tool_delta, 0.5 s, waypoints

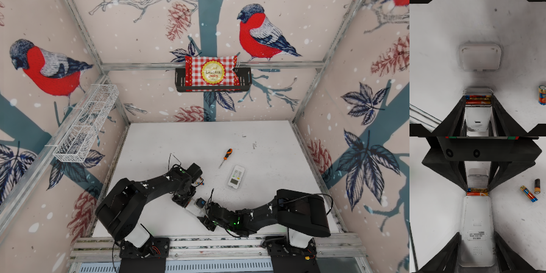R -13 862 255, -64 65 41, 53 -1 85, 56. L -94 850 307, 1 100 0, 52 -1 85, 43. Camera 875, 0 77 64, 100 0 0

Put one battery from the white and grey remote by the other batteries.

R500500500500500500484 L518536464500500500492
